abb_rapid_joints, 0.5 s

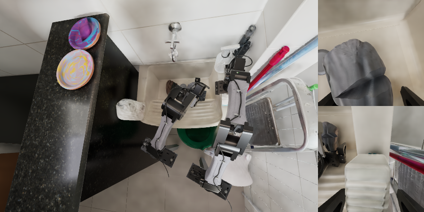R joints 12 133 113 -61 -1 -13, 472 -40 47, 13 6 -99, 42 -91 0, 77. L joints -7 143 66 17 -11 -20, 458 126 -159, 49 13 -86, 26 -97 0, 86. Camera 151 -10 876, 10 31 -95, 45 -86 -23
T_ROB_R: MoveAbsJ [12.4,132.6,112.6,-61.3,-1.3,-12.9], vmax, fine, tool0;
T_ROB_R: g_MoveTo 76.7;
T_ROB_L: MoveAbsJ [-7.4,143.4,66.0,17.0,-11.1,-20.1], vmax, fine, tool0;
T_ROB_L: g_MoveTo 86.2;

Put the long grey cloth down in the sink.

T_ROB_R: MoveAbsJ [12.3,131.5,112.8,-62.2,-1.4,-13.0], vmax, fine, tool0;
T_ROB_R: g_MoveTo 77.8;
T_ROB_L: MoveAbsJ [-7.7,141.4,64.8,15.7,-11.2,-20.3], vmax, fine, tool0;
T_ROB_L: g_MoveTo 86.5;
